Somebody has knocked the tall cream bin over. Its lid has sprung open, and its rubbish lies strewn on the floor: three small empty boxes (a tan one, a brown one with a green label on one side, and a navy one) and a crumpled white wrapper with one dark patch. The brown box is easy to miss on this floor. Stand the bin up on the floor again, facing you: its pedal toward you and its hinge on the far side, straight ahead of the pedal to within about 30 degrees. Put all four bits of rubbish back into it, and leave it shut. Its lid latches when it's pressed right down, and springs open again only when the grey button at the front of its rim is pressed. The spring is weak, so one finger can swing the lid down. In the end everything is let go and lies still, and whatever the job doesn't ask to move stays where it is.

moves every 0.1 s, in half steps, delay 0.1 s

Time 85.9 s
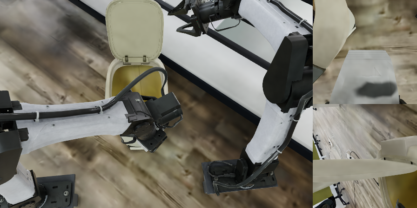C563 R517626385418553522550585483060 L499666300514598514575498434060

R488446547497490542500 L488442571511456486490
R480458543487488542500 L485448577510454488490
R469456550482484546500 L480454584508448489490
R452458553476480547500 L475460601508440491490
R444468541466476545500 L470470606507438493490
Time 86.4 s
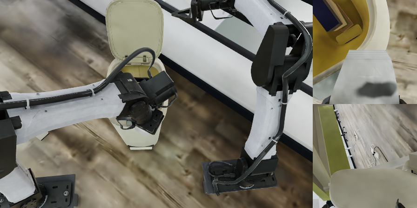C563 R514623398407533517530594482060 L496661311515597517589495455060

R430468518461474538500 L466482606507440497490
R421464499458474531500 L464484601506444499490
R422460483463476524500 L471484588508454499490
R445462476473482516500 L476484579510464500490
R473470481480488509500 L482486572510472502490
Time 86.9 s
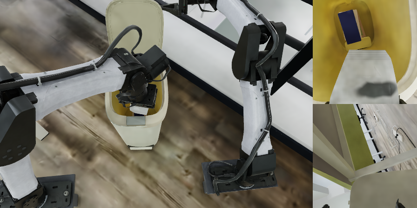C563 R503622405401515503513594467060 L492661327509598519599494484060

R488474488491492507500 L482486568510476502490
R491476490497494504500 L481486562510480502490
R491480490497496504500 L481484554510482502490
R491480492 L481482550510484502490
R493484493 L482482546510486502490
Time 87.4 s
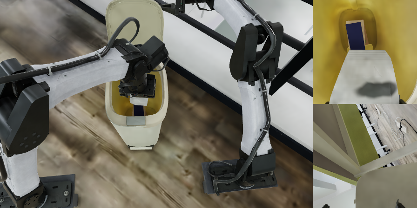C563 R501621404401513500512592462060 L491662335506598520600495493060

R497488493 L482484546510486502490
R497490495 L482484544510486502490
R497490495 L482484544510486502490
R496490497 L481482537510488502490
R496492497 L482482533510490502490
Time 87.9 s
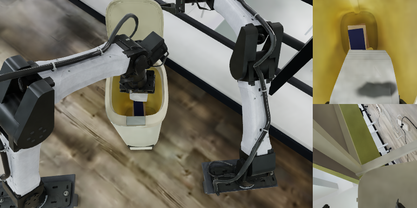C563 R501620404401512499511591460060 L491663338505598520600495496060

R496492497 L485480530510490502490
R498492498 L485480528510490502490
R500492498 L485480528510490502490
R500492498 L483482526510490502490
R500494498 L486484522508492501490
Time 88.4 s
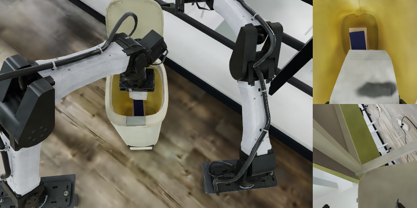C563 R501620403401512498511591461060 L490662340505597522600496498060

R500494498 L491488515506496501490
R500494498 L499490508
R500494498 L500494502
R500494498 L500494500
R500494498 L502494500
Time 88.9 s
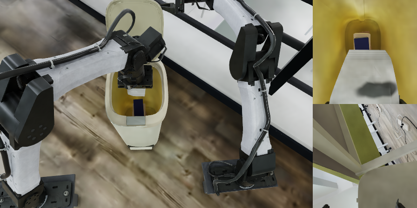C563 R501620403401512498511591461060 L488661342503597525600497501060

R500494498 L502494500
R500496498 L502494500
L502496498
L500496498
R500506500 L500496498
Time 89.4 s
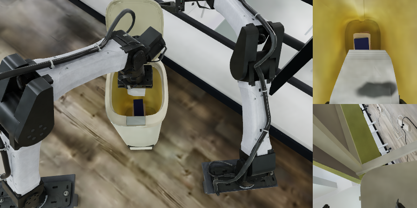C563 R501618403401511499511592462060 L489661342503597525600497501060

R500508500 L500496498
R500506502 L500496498
L500496498
L500496498
L500496498
L500526498493498505490
L500556498486498510490
L500584498481496515490
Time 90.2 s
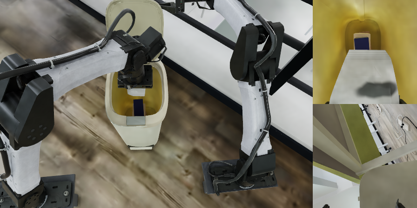C563 R501619403401512498511592461060 L489661342502597524600497501060

L500614498481496515490
L497626495486496512490
L496622497491498507490
L488600488488498508490
L483610483486498510490
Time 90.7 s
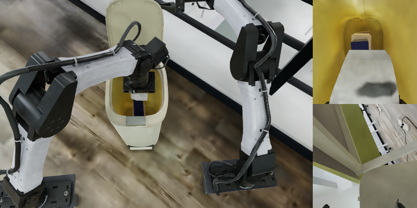C563 R501619403401512499511592461060 L490675344500598521600500502060

L484618487488498508490
L482628485486498510490
L477616480484498511490
L477604480486498510490
L481592483489498506490
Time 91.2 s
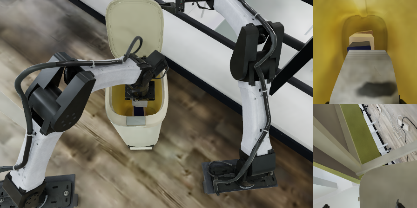C563 R501619403401512499511592461060 L491691345499598520600501502060

L481588481489500506490
L477586478486500508490
L478582476486500508490
L480574476486500508490
L480570476486500508490
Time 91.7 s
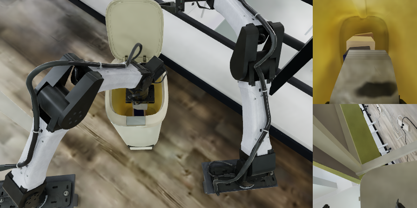C563 R501619403401512499511592462060 L491698346499598521600500503060

L480568476486500508490
L481568479489500506490
L481566479489500506490
L480562476489500506490
L478558474486500508490
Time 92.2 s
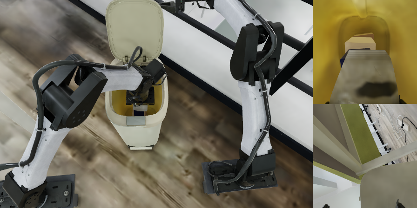C563 R501619403401512499511592462060 L491701346499598521600500503060

L478554474486500508490
L478552474486500508490
L480550474486500508490
L480550476487500506490
L483540479489500506490
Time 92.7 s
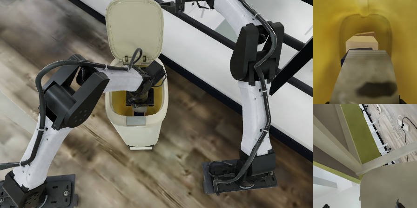C563 R501619403401512499511592462060 L490704345498598519600502503060

L488522486493500503490
L497508491
L499502496
hold
hold
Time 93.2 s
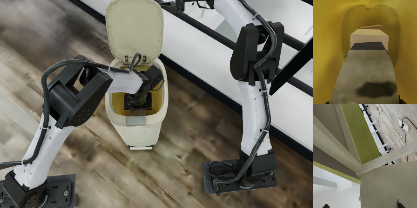C563 R501619403401512499511592462060 L488708343496599515600504503060

hold
R500502500500500500532 L500500500500502500520
R500502500500500500532 L502500500500502500520
R500502500500500500515 L502500500500500500514
hold
hold
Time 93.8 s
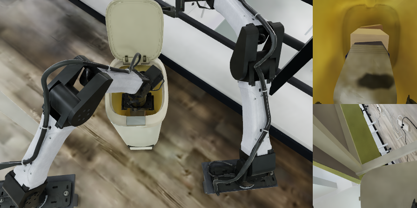C563 R501619403401512499511592462091 L488708343496599515600504503079

hold
L502482500
L500464498
L504434501
L511404506507500497500
L521398518512502492500
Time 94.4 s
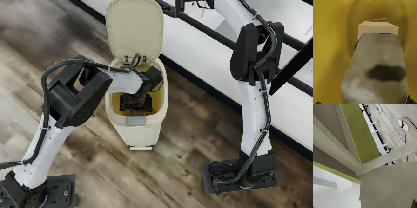C563 R501619403401512499511592462091 L485707340491599510600508503079

L528382527516502489500
L527378523514500490500
L525380520514500490500
L525374522516502489500
L521368518514504490500
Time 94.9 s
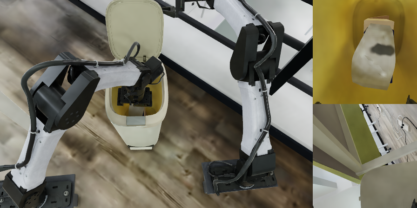C563 R501618403401512499511592462091 L485691340492599510600508503079

L518364513514506490500
L522390516516506489500
L507396505514510488500
L490398490508514491500
L477392478506518491500
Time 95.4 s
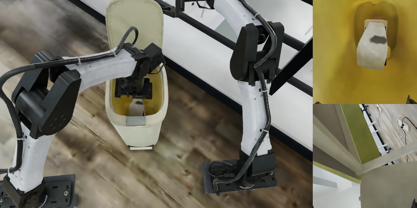C563 R501618403401512499511592462091 L484676339493599511600507499079

L485414483506514491500
R499496482503498494500 L469430479503512492500
R496490465508496489500 L448442473497510495500
R494472454519496485500 L433440464495512495500
R493448468532496491500 L455442478501510492500
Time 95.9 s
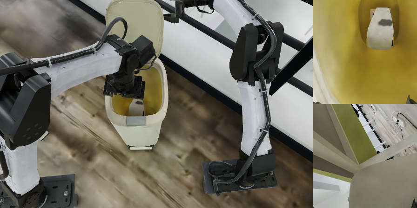C563 R500624399401517496517587453091 L477666333495599509600506492079

R494432464540496493500 L455446476501510492500
R492424450536494492500 L447456469497512493500
R489418435534492490500 L431456462495510493500
R489418443531492495500 L450460473499510494500
R490426441529492495500 L452460474501510492500
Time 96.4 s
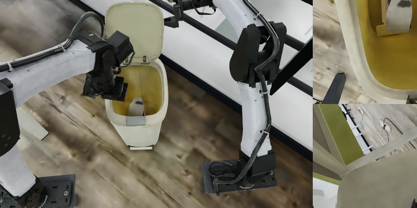C563 R499622392404528496527590465091 L463659327496600504599504488079

R493440434524492492500 L445466468501512494500
R490446425520492487500 L428466459499510494500
R492446442520494491500 L450468471501510494500
R491448434524494490500 L450470471501510494500
R491458421522494488500 L445474466501512494500
